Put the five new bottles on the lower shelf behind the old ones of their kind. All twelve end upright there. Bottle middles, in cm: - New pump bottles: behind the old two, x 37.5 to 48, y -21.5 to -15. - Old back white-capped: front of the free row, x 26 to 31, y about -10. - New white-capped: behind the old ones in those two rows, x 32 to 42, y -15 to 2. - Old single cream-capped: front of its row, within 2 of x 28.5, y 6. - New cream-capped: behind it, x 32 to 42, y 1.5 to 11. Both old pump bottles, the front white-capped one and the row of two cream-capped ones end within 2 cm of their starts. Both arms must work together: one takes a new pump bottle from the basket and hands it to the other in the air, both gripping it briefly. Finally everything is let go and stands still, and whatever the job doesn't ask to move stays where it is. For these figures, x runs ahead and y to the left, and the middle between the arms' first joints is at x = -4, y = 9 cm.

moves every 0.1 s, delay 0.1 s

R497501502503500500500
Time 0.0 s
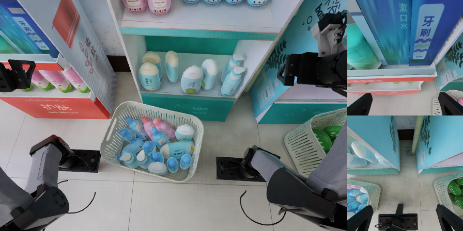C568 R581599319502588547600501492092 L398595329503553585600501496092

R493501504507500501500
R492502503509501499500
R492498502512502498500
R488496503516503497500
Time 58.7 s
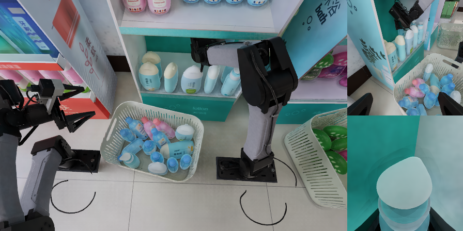C568 R558645394569534564569496427056 L438622315583529547549500413091

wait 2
R503505500500502500490
R506510500500505500490
R507513501500506500490
R507513502501506501490
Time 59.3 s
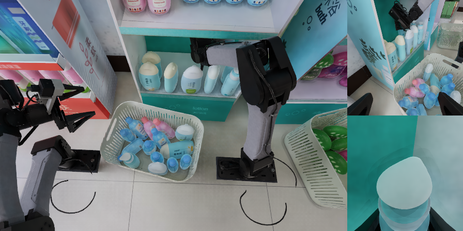C568 R559648394571534561566495425056 L438622315583529547549500413091

R508511502501505501490
R507508502502505502490
R506505502502504501490
R505505502501503501490
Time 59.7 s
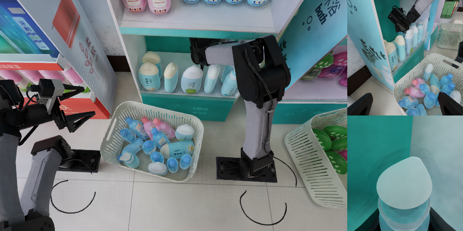C568 R560651395573534559564497423056 L438622315583529547549500413091

R505506501
R505506501500503500490
R505506501
R504507501
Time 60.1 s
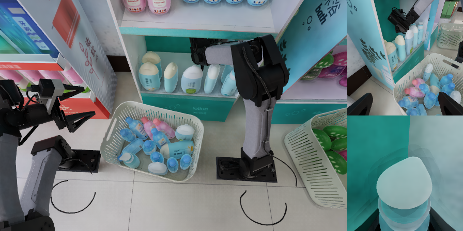C568 R561653395574535558562497422056 L438622315583529547549500413091

R504504500
R503502500
R503500500
R503500500
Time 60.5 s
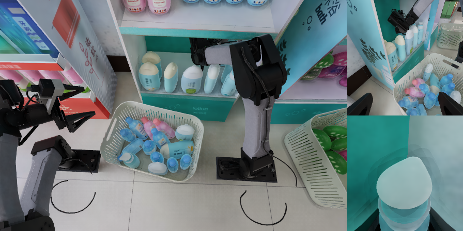C568 R562655395574535557562497421056 L438622315583529547549500413091

R503500500
R503500500
R502500500501501500514
R501500500501501500511
R500500501501501500510
R498504501
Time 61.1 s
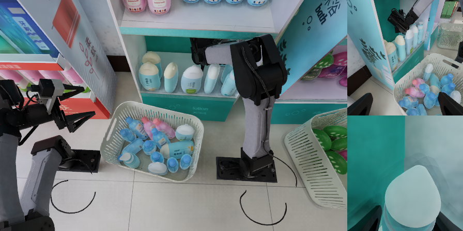C568 R563653395576533556560498420066 L438622315583529547549500413091

R498507500
R498508500498498501500
R498508500497498501500
R498508499497498501500
